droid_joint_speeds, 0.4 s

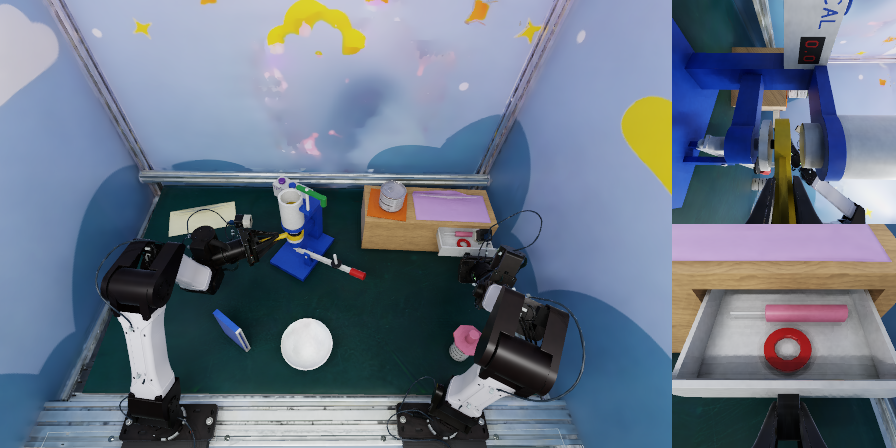R joints -27 91 39 15 -21 -16, 386 -443 98, 83 -3 -56, -4 -100 0, 14. L joints -7 121 49 70 58 -89, 428 105 137, 41 -91 -2, 2 -1 100, 13. Camera -131 -47 880, 63 -2 -77, -1 -100 2

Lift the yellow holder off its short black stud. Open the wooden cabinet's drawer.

[-0.08, -0.16, -0.13, 0.00, -0.01, -0.01, 1.00, 0.00, 0.00, 0.00, 0.00, 0.00, 0.00, 1.00]
